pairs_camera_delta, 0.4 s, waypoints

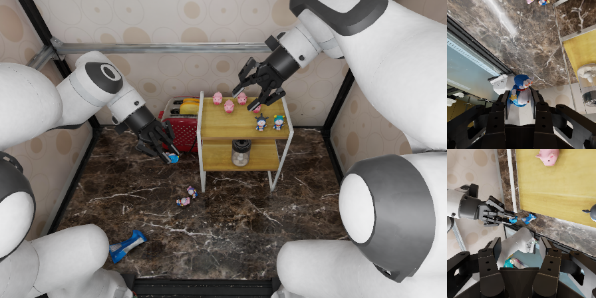R 58 -135 666, -70 61 38, 71 50 49, 52. L -161 15 737, 58 76 29, 52 -62 58, 27. Camera 892, 0 -64 -77

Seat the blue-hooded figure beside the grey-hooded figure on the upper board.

R: position x=-29 y=+20 z=+7 rotation rx=+2.1 ry=-3.8 rz=+7.3 grip=+1 | L: position x=+59 y=-79 z=-63 rotation rx=-8.4 ry=-5.2 rz=-30.9 grip=-27
